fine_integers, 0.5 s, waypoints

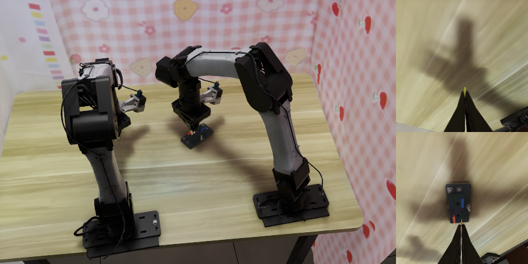R 266 -7 56, -9 -5 -99, -84 -53 10, 3. L 281 223 57, -1 0 -100, -85 -53 1, 3. Camera -480 116 980, 61 -11 -78, -18 -98 0
26616,-670,5630,26714,-14771,-812,323,28073,22323,5719,27460,-15166,-107,312

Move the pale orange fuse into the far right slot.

26520,-535,4786,26445,-14630,-933,0,28079,22299,5703,27452,-15164,-92,0
